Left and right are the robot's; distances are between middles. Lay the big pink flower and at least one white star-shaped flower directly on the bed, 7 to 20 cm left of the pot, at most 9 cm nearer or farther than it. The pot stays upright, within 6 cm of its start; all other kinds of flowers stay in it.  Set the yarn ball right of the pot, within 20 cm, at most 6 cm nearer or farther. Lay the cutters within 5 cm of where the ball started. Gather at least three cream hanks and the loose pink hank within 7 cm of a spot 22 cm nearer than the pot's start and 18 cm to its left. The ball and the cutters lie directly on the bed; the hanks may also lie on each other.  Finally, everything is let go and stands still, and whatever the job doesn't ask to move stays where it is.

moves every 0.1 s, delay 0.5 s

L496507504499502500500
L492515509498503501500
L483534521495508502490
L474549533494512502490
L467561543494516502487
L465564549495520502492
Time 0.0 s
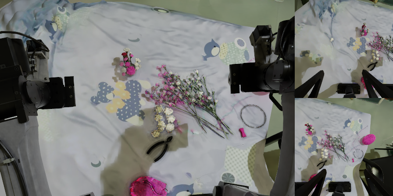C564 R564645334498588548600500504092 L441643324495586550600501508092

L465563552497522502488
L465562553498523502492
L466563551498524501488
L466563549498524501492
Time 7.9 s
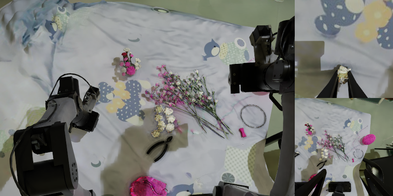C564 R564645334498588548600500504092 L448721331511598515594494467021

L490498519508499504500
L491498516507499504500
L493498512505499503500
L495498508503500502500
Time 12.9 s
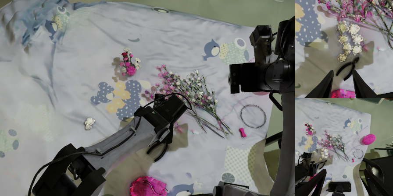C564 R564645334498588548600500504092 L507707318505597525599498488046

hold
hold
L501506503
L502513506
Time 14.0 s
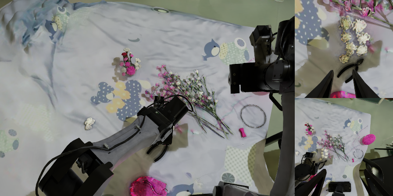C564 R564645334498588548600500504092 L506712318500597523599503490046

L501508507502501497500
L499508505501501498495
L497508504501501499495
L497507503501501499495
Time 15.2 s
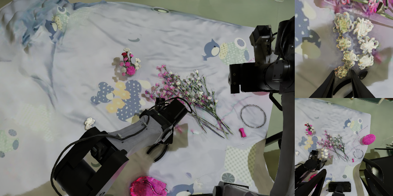C564 R564645334498588548600500504092 L508720321501597524599502490036

L501500499499500499495
L500500498499500499495
L500500498499500500495
L500500498499500500495
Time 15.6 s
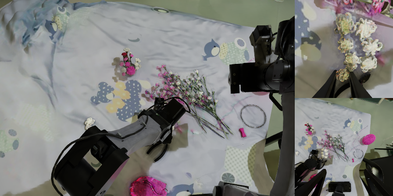C564 R564645334498588548600500504092 L507721322501597525599502489030

L500500498499500500495
L500500499499500500495
L500491499499500500495
L500482499500500500508
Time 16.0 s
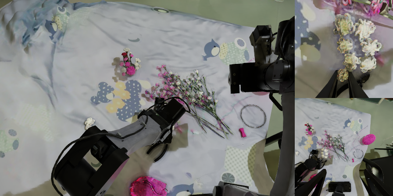C564 R564645334498588548600500504092 L507721322502597525599501489023

L494471500
L489461502
L465460505
L443465507501501499500
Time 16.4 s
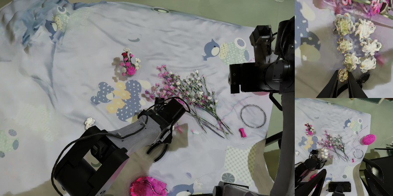C564 R564645334498588548600500504092 L507721322502597525599501489022

L422478504500503500500
L413491498498505502500
L415497495498509502500
L420498497499511501500
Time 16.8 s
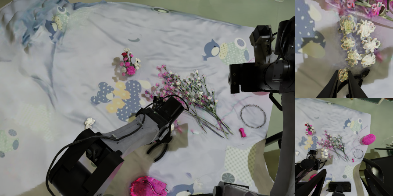C564 R564645334498588548600500504092 L505717322502597524599501489022

L430500499500512500500
L440502501500513500500
L460509500501513500500
L474516501501512499500
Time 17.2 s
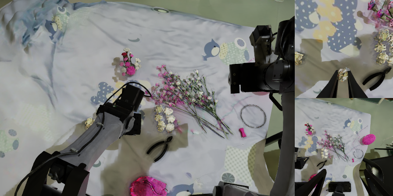C564 R564645334498588548600500504092 L479711325501596526600500496022

L490522502501510499500
L499522505502508499500
L502514508504506499500
L502507510505504499500
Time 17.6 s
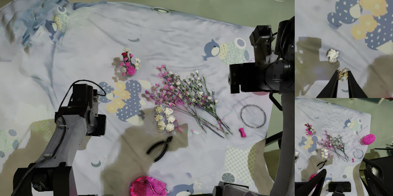C564 R564645334498588548600500504092 L452712324500597524600501495022

L502501510505502499519
L501499508504501499519
L501499506503501499512
L501499504
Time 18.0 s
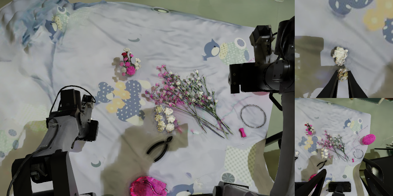C564 R564645334498588548600500504092 L448719322502598520599500488022

L502500504
L502500503
L501500502
hold
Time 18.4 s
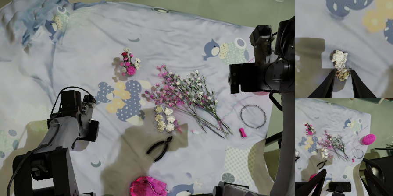C564 R564645334498588548600500504092 L448721324503597523599501486040

hold
hold
hold
L500491499
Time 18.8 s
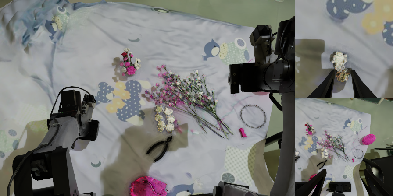C564 R564645334498588548600500504092 L448720324503597524599500485040

L500481498
L502469498
L505457500
L528457505501497501500
L551464504500494500500
L573478503497491500500
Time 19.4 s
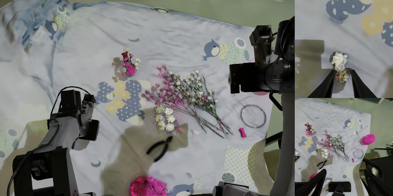C564 R564645334498588548600500504092 L448720325504597525599500485040

L577485504497485501500
L576490509498481503500
L575495510498478503500
L568496510499478504500
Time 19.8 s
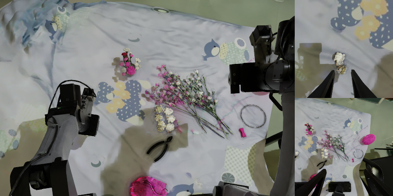C564 R564645334498588548600500504092 L453711327505596527599500484040

L562494511501478504500
L548493510502480504500
L538493508502483504500
L522494505501486505500
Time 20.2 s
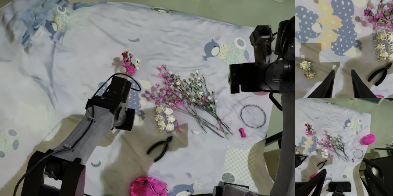C564 R564645334498588548600500504092 L482709330507597525599497484040

L512494503501489505500
L502494501501492505500
L497494499501494506500
L495494499501495506500
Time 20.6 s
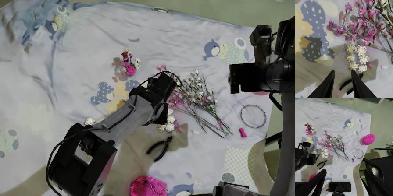C564 R564645334498588548600500504092 L506709334505597524600496496040

L496494500501496505500
L496494500501497505500
L496494500501498505500
L497495500501498504500
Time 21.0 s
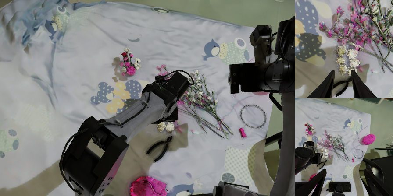C564 R564645334498588548600500504092 L511709335503597524600496503040

L497498499501499503500
L497500499
hold
hold
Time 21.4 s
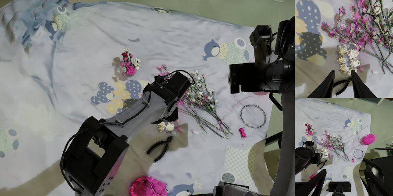C564 R564645334498588548600500504092 L511709335501597525600497506040

hold
hold
L501507501
L501514502
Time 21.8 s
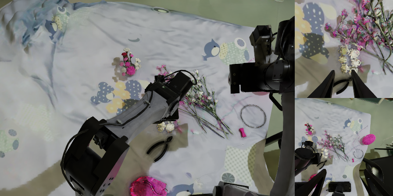C564 R564645334498588548600500504092 L510708335498597525600500507040

L501524504
L500532505
L501533507
L502529509
L503519510503500497500
L503513509503500497500
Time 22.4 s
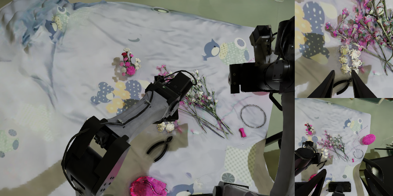C564 R564645334498588548600500504092 L510709335497597525600501507041

L503508508503500497500
L501508506502500498500
L500508505501500498495
L499507504501500499495
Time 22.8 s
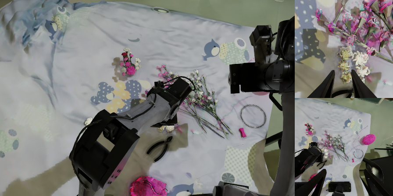C564 R564645334498588548600500504092 L510718334495597522600503507041

L499506504501500499495
L499505504501500498495
L499505504502500498495
L499504503501500499495
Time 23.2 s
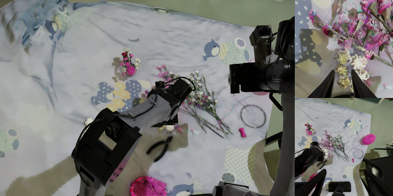C564 R564645334498588548600500504092 L511720336496597524600502507040

L498503502501500499495
L500500503501501499495
L500500501500501499495
L499500500500501500495
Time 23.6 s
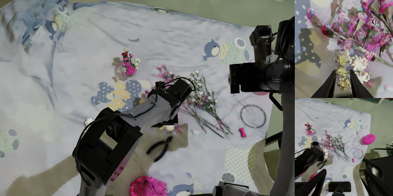C564 R564645334498588548600500504092 L511720336496597524600502507032

L499500499499501500495
L500500498499501500495
L500500498499500500495
L500500498499500500495
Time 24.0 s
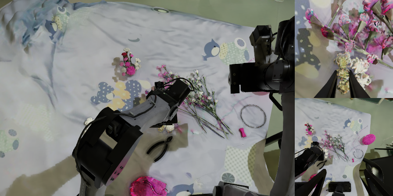C564 R564645334498588548600500504092 L511721337497597525600501507026

L500500498499500500495
L500500498499500500495
L500500498499500500495
L500491498499500500508
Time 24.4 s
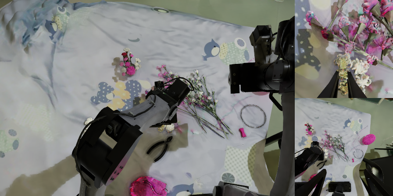C564 R564645334498588548600500504092 L511721337498597526600501507019

L500482498
L494472499
L488461500
L465459502
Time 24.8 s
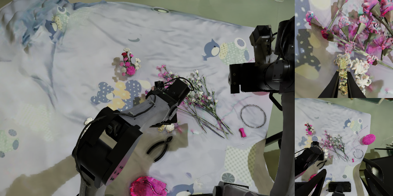C564 R564645334498588548600500504092 L511721337498597526600501507018

L445460504503501498500
L424471501502503498500
L416485497500505500500
L417492496500507500500
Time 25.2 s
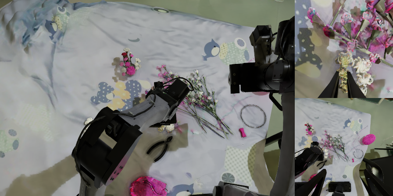C564 R564645334498588548600500504092 L509721336496597523600502507018

L422492499502509499500
L424491502503510498500
L426490507505511498500
L434493509506511498500
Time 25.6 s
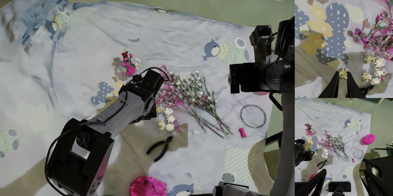C564 R564645334498588548600500504092 L489712337496597524599501511018

L441497509507512499500
L459505509506512499500
L472513510506511499500
L489520510504509499500
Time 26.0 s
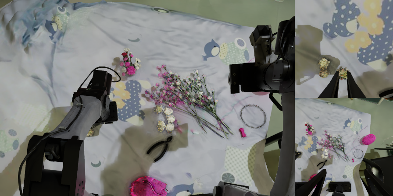C564 R564645334498588548600500504092 L458713333495598519599503513018

L498522510504507499500
L502514512505505499500
L501507512506503499500
L501501512506502499519
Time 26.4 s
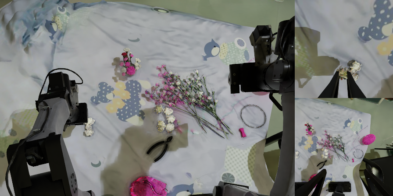C564 R564645334498588548600500504092 L437714333496598521599502510018

L501498511505501499519
L501498510504501499511
L502498508504501499500
L501498507503501499500
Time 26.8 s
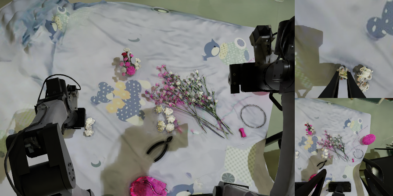C564 R564645334498588548600500504092 L435721332498598520600501504018

L501499505
L501499503
hold
hold
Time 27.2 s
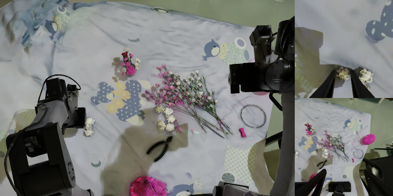C564 R564645334498588548600500504092 L435721334498598522600501503036

hold
R502509497500501500500 L500492500
R505517495500502500500 L500484500
R512540488500506500486 L499474498
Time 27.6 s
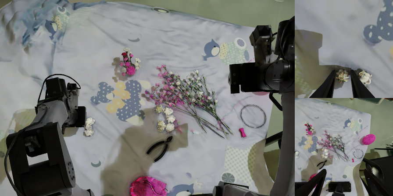C564 R564645334498588548600500504092 L436721335499597524600500503036

R518552484502509500486 L498464497
R523563482504510499481 L489455489502496501500
R525565486506511498488 L479450480503493501500
R526566490508510497482 L468443469503490501500
R527567492509510497488 L463438463502489501500
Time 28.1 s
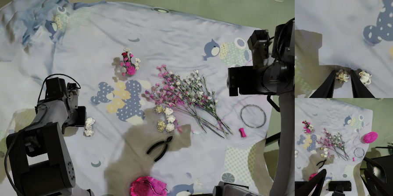C564 R565651333498589545600500503089 L436720335499597524600500502036

R526560495510508496485 L462435460503489500500
R525554498510507496491 L464435458503489500500
R521541503510504496489 L471442459502491499500
R519533504510503496494 L478448462501493498500
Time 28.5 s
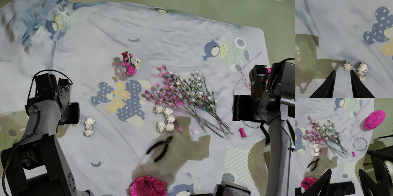C564 R570672324502592539600502491067 L432711335498596528600501506036

R514519508510501496495 L486458468500495497500
R511512508508500496500 L491464473500497497500
R506503509507498497500 L499473479500499498500
R504500508505498498500 L503479484500500498500
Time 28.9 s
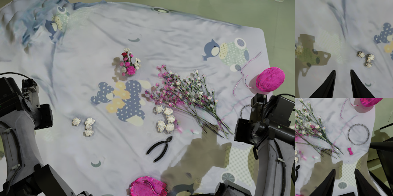C564 R578700315508593537597501476046 L414691324489594533597503524036

R501499505504498499500 L507485488
R500500504503498500500 L507487491
R499501502 L507488494
R499501502 L507489495
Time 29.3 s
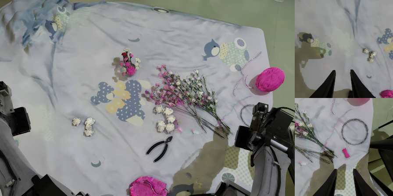C564 R582708315512591541596500472040 L405679316487593534595501532036

L506488495
L506489495
L505489496
L504492497
